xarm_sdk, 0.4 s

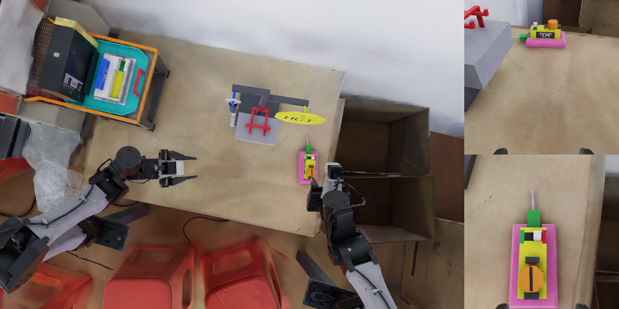R 339 -220 118, 62 17 -77, 26 -96 0, 42. L 275 141 132, 30 -90 -31, -95 -31 0, 46. Camera 290 26 1010, 6 2 -100, 28 -96 0
right.set_servo_cartesian([338.8, -219.8, 118.1, -180.0, -40.1, 15.2])
right.set_gripper_position(390)
left.set_servo_cartesian([274.7, 141.4, 132.1, -179.5, -71.7, -72.3])
left.set_gripper_position(424)

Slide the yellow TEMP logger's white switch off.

finish()
